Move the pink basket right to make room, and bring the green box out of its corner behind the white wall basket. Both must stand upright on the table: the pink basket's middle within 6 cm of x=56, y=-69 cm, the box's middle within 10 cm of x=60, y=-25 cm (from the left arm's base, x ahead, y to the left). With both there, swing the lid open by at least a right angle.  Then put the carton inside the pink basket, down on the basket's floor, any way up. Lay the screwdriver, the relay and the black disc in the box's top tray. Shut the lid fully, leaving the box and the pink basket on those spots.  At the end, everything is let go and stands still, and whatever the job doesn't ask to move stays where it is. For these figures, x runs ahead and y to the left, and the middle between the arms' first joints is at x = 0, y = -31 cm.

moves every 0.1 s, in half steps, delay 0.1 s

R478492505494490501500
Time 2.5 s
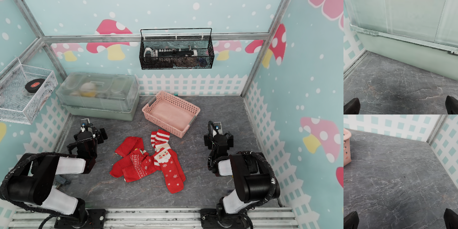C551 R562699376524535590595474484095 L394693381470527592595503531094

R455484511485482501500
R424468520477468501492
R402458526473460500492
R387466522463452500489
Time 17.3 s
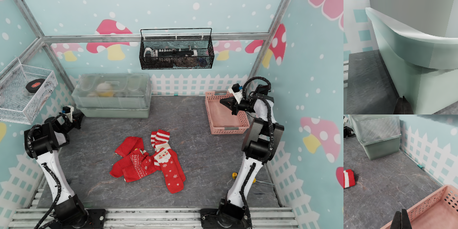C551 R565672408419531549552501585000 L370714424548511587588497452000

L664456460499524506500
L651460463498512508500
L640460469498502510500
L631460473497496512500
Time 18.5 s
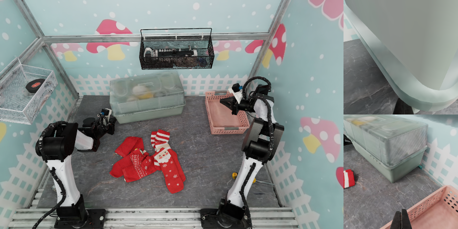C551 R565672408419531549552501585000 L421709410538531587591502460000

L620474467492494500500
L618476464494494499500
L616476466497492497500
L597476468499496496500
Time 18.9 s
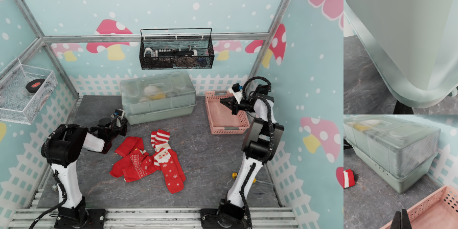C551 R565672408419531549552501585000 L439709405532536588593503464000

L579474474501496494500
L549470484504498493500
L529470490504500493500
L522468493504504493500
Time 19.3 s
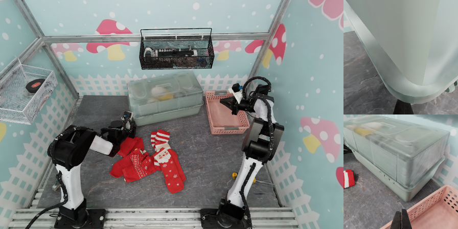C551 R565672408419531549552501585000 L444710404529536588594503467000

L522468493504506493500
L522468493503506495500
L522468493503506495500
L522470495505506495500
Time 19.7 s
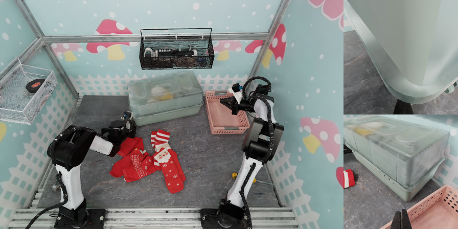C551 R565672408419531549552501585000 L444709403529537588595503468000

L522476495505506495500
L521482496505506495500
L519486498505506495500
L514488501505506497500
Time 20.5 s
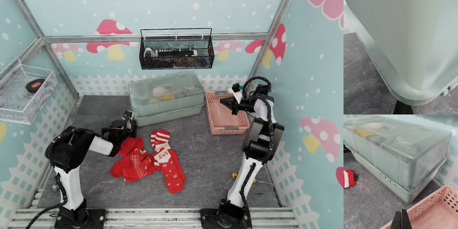C551 R565672408419531549552501585000 L447707402531535588594501466000

L502492502
L500496502
hold
hold
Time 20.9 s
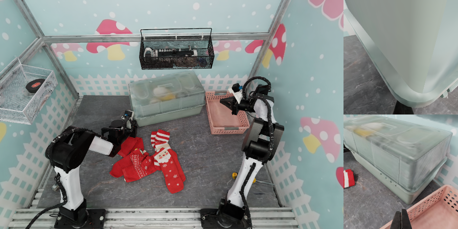C551 R565672408419531549552501585000 L447706403532534588594501465000

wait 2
L498504502
L498504502
L498502500
hold
L498504500
R491506525502502502500 L468500497498498498514
R481514551503504505500 L438496493500496492507
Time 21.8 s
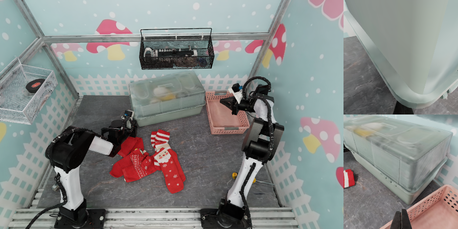C551 R565672409419531550552501585000 L447705403533533589594501465003

R471524584505506507500 L394490487499496485508
R456534607506506510500 L365492483498492483500
R446540636508508510500 L336504484494486482509
R446530654512512511500 L340512481490486481506
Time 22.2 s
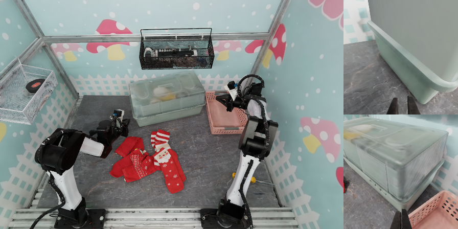C551 R559679422419527551554505584000 L431699401535525590593493465013

R449518659516514510500 L356516477488490481509
R452510653516514510500 L360516474488492481506
R449500612514510509500 L363514478485492474511
R445496572511504506500 L363516482483492466508
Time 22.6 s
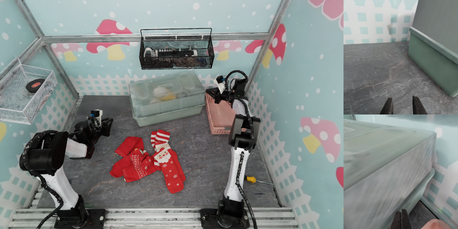C551 R550685445420521556557502582000 L408696400534521592594484469025

R433490526505494505500 L395516510475496445516
R423482506508484502500 L424514539467502425512
R414484489508478500500 L456524560458506409517
R402492479506472501500 L470544561448508401512
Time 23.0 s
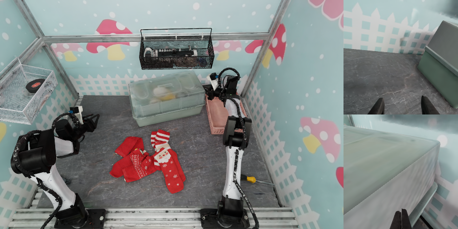C551 R544684449419519555556503583000 L396688407544510589582454465048

R378500469504472501500 L473554560441508395517
R353500462504474501500 L464550564440504393511
R338500454503474503500 L457544566440504393517
R331482451505476503500 L456536570442502393512
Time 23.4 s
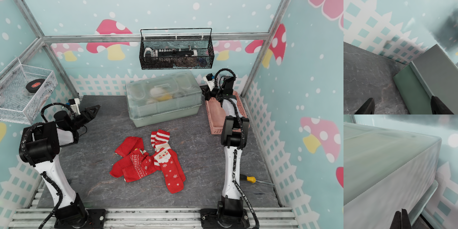C551 R535690447417521552554505584000 L395689417555504584552420469067

R335458452510478502500 L452532569445502396516
R348446455514482503500 L450528569447502398510
R375440462516486503500 L447528564449502405513
R398438470518490504500 L444528561450500409509
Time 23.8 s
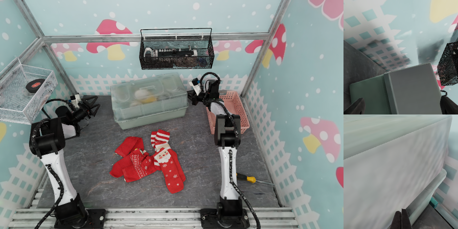C551 R514692441414522546548508587000 L394686429562490578505401484088

R431438479518492502500 L444530549455498425508
R452438485516492501500 L446534539460494438500
R462440486516492501500 L449540526467490456500
R462440486516492501500 L453546520474488470500
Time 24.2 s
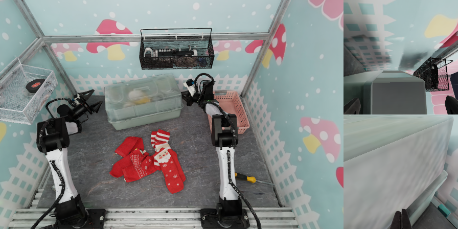C551 R512692441414522546549507587000 L393684433563484576482402494094

R462440486516492501500 L453550516478486479500
R462440486516492501500 L453554516479484485500
R464442486516490503500 L453556516480484487500
R467452484514490503500 L453556516480482487500
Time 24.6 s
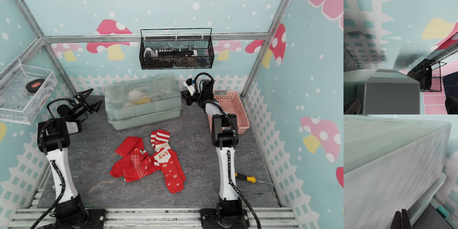C551 R510687441414520548549503587000 L392684433563483576478403497094

R474472486508490502500 L456552515482484490500
R482492488502492502500 L468538514486488491500
R493506492 L484518509491492494500
R503510497 L497504505
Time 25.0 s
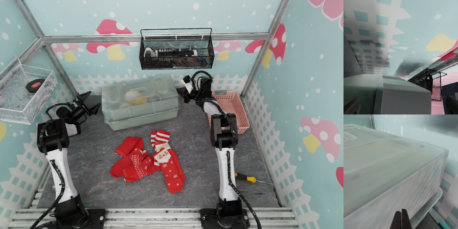C551 R506683439413518546546500589000 L387691434557487581473404503094

R507512497 L502496502
R507512497 L504494501
R507512497 L506494499
R506512499 L506494499
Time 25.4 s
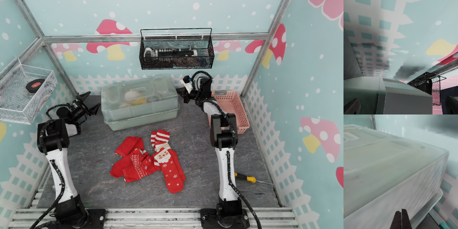C551 R506683439413517545546500589000 L387691435556487582472404503094

R506512499 L504494499
R506512499 L502494498
R506512501 L502494498
R506512501 L502494498
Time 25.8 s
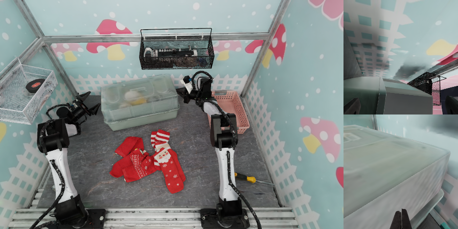C551 R506683439412517544545500589000 L387691435556487582472404503094

R505512503 L500494498
R505512503 L500494498
R533504499 L523494497505502503500
R562496495 L546496496507502504500
R576490480498506498500 L560496497507500504500
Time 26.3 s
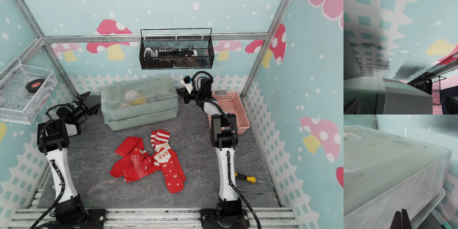C551 R508685436410518540542505591000 L389691435557486581473404503094

R583472469505510497500 L570498499507500504500
R580452452511516494500 L551478501507498504500
R572434444520520494500 L526458502509496504500
R563426426524522493500 L510440502508498502500
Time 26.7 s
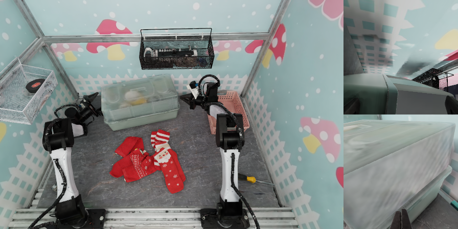C551 R516686426411521541544511589000 L397693435557486581473404503094

R563426418524524491500 L508428502508502502500
R572422405521528488500 L510422500506508501500
R581418399519532486500 L513418499506514501500
R587418392516534483500 L515406495507520504500
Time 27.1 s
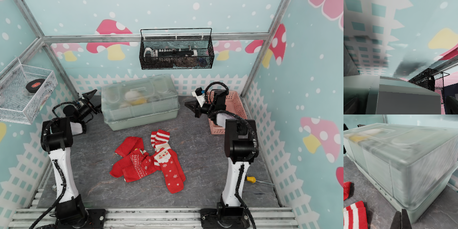C551 R521677404413521545548510587000 L396686436557485580473404501094

R586424390512534482500 L519394488511524506500
R584436387504534480500 L528372475523524515500
R583450383496534481500 L537346463534526522500
R580462387492532480500 L548326447550526532500
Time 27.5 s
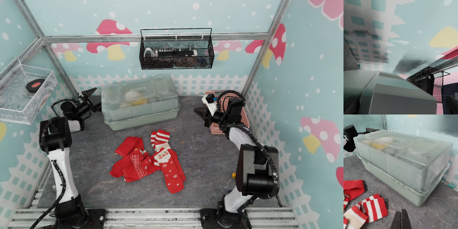C551 R531662382419521555557502582000 L397684436564489576475404507094

R576474388488530481500 L557314437561526538500
R569486398483528482500 L564324424567526541500
R562498405479524485500 L567344416568526544500
R549508427480520487500 L567366408566522545500
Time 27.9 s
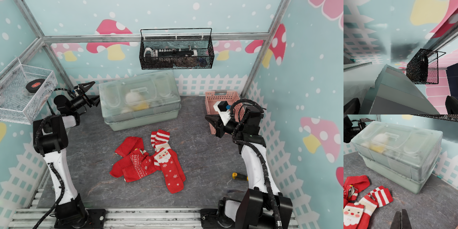C551 R540653364427527564566499575000 L401665429573484567489401488094

R537510445484514490500 L566380402564520545500
R525506471490510492500 L568390396563518549500
R521502490493508492500 L569398392563516551500
R520496502500508492500 L567412392560516552500
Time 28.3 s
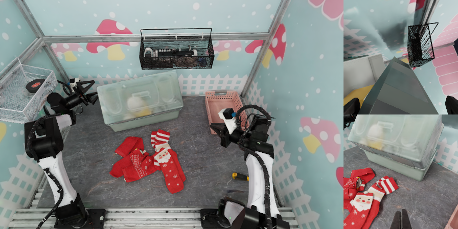C551 R542655356429532563568505574000 L408652415581486557510407464094

R521492507502508490500 L565424391556514551500
R521490509504508491500 L562442393554514551500
R523490509504508491500 L558460392553514548500
R520494511504508491500 L553478397549516546500
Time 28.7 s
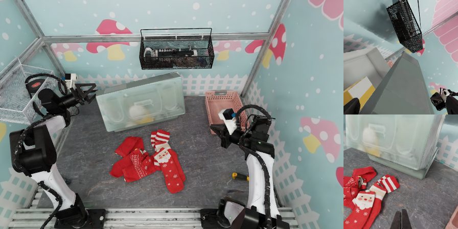C551 R543654356430533564568503573000 L414642401585492552529424442094

R515500507501506494500 L548494402544516542500
R509504506499506496500 L545508407539516539500
R507504506 L542518409533518536500
R505504503 L538524410532518534500
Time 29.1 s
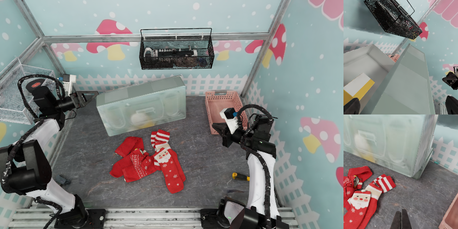C551 R544654357432534565570501572000 L419640390587500549541445427094

R502500502 L536530410528520531500
L535534407527522528500
L535538407525522526500
L532538409525522524500
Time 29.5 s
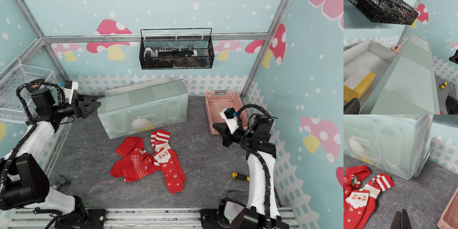C551 R544654357433535566570501571000 L421643381589508545545463418094

L532534409525522524500
L529532414524520522500
L528530418522520519500
L524526429519516516500
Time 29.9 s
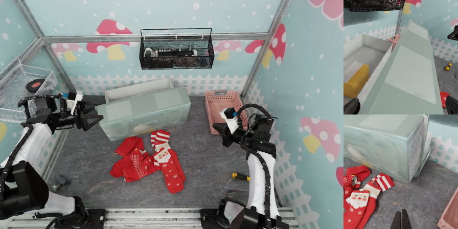C551 R544654357433535566571501571000 L424647371591514540542481411094

L522524437515514514500
L511508480508510508500
L500492518501506504500
L493474562494498509500
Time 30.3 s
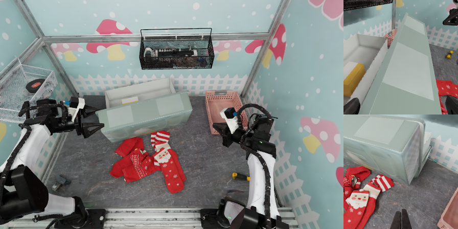C551 R544654357433534566571501571000 L425647370591518537539493408094

L487464587489490514500
L487468589484488515500
L481474586481486514500
L479494579479486514500
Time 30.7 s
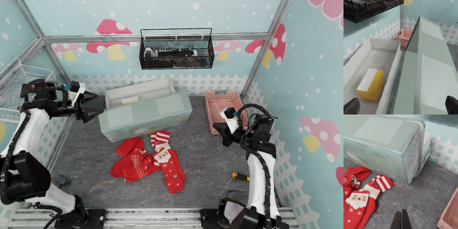C551 R544654357433534566571501571000 L422640384587525542544499410094

L476508574476488515500
L480530571478492518500
L484544572480494518500
L492582574479498522489
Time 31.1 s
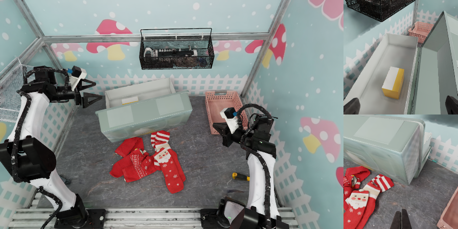C551 R544654357433534566571501571000 L417640401581536546549500413092

L497606577478502526489
L501616570478506526488
L504616558480508524493
L503592533484506519493
